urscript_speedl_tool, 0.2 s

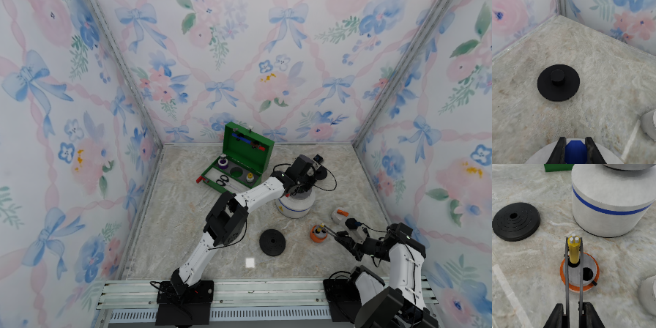R 361 781 260, -60 62 50, 64 1 77, 20. L 291 736 507, 66 57 49, 60 -1 -80, 18. Camera 902, 1 79 61, 100 -1 0

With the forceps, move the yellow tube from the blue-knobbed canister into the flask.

speedl(in_tool([0.000, 0.000, 0.000, 0.00, 0.00, 0.00]), a=5) # right
rq_move(208) # right
speedl(in_tool([0.009, -0.001, -0.002, 0.03, 0.03, 0.02]), a=5) # left
rq_move(146) # left
